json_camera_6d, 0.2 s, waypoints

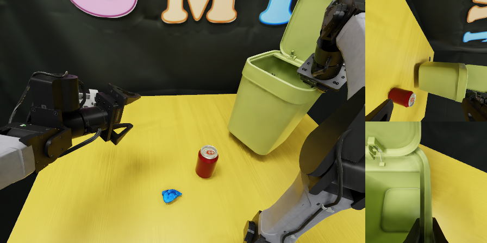R 385 -95 523, 45 34 83, 60 57 -56, 13. L -138 -27 500, 56 -21 80, 34 -82 -46, 91. Camera 568, 8 -74 -67
{"right": {"position": [0.385, -0.095, 0.523], "rotation": [0.664, -0.746, -0.054, 0.598, 0.573, -0.561], "gripper": 0.013}, "left": {"position": [-0.138, -0.027, 0.500], "rotation": [-0.754, -0.532, 0.385, 0.344, -0.819, -0.459], "gripper": 0.091}}

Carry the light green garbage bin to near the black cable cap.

{"right": {"position": [0.431, -0.061, 0.498], "rotation": [0.763, -0.624, -0.165, 0.335, 0.601, -0.725], "gripper": 0.000}, "left": {"position": [-0.150, -0.002, 0.505], "rotation": [-0.754, -0.408, 0.514, 0.120, -0.856, -0.503], "gripper": 0.092}}
